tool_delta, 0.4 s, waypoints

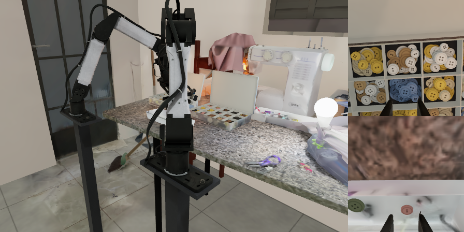R 9 365 923, 0 100 1, 70 1 -71, 24. L -10 328 1174, 21 95 23, 70 2 -71, 25. Camera 391, 0 35 94, 100 0 0

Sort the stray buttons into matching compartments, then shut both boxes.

R500501509498497500499 L502501497499501500499
